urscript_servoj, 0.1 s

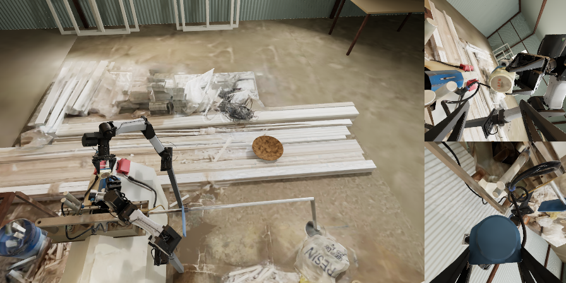R joints 32 100 123 -79 -39 92, 269 -15 364, 4 76 -65, -73 -42 -54, 63. L joints -37 56 50 -4 21 -53, 246 53 343, 53 -83 -15, -40 -41 82, 84. Camera -273 641 1414, -5 -61 -79, -100 9 0
servoj([0.5571, 1.7502, 2.1505, -1.3785, -0.6774, 1.6071]) # right
rq_move(84) # right
servoj([-0.6371, 0.9726, 0.8782, -0.0706, 0.3623, -0.9283]) # left
rq_move(28) # left

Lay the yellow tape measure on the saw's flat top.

servoj([0.5688, 1.7612, 2.1478, -1.3259, -0.7538, 1.6149]) # right
rq_move(193) # right
servoj([-0.6589, 0.9778, 0.8872, -0.0112, 0.3330, -0.9352]) # left
